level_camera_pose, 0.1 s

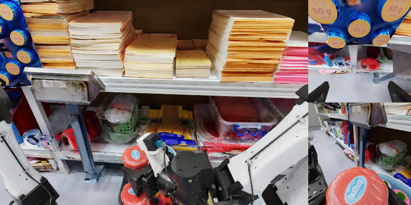R -52 392 331, -75 15 64, 65 -1 76, 80. L -556 265 550, 8 56 83, 100 -6 -6, 95. Camera 305, -1 53 85, 100 2 0
R487598333425515564565499576080 L361566387508556583600494494095

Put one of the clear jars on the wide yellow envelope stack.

R487598333425515564565499576056 L361566388
